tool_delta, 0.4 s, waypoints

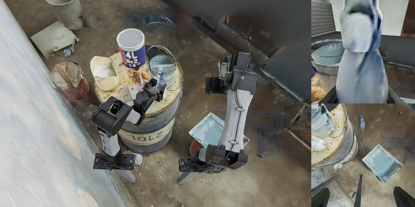R 269 678 443, 0 88 48, 100 1 -2, 92. L 20 835 573, 52 3 85, 85 0 -52, 62. Camera 1861, 0 88 47, 100 0 0

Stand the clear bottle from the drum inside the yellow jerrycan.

R500500500 L534500499500498500460
